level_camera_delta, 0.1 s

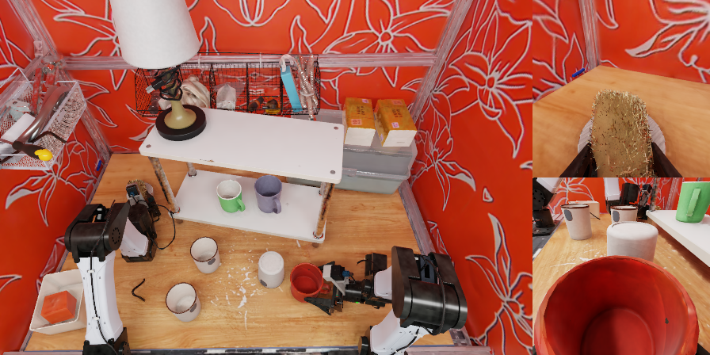R 118 837 317, -96 18 22, 23 -1 97, 79. L -445 850 632, -40 13 91, 91 0 41, 49. Camera 882, -1 76 64, 100 1 0

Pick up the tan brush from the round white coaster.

R500500500500500500486 L504503500498501499486
